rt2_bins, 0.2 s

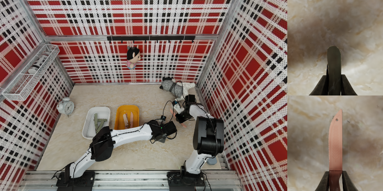R 359 -319 62, 27 17 -95, 51 -86 -1, 21. L 238 -160 74, 40 -9 -91, -37 -93 -7, 21. Camera -120 -73 902, 64 0 -77, 0 -100 0

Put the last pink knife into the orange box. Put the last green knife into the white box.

0 128 144 131 127 128 123 235 131 149 131 128 128 129 233
